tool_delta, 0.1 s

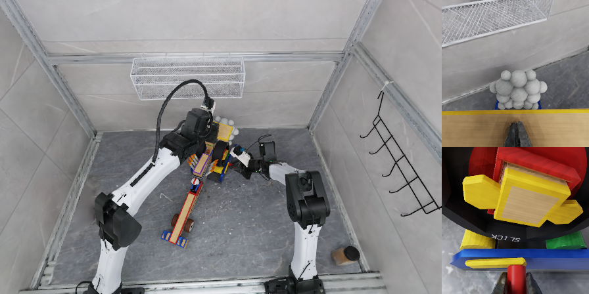R 69 851 552, -82 49 30, 36 2 93, 15. L -25 621 587, 29 47 83, 95 0 -33, 0. Camera 912, 2 79 61, 100 -2 0

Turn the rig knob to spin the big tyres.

R465497512500492505485 L494500502501497501500
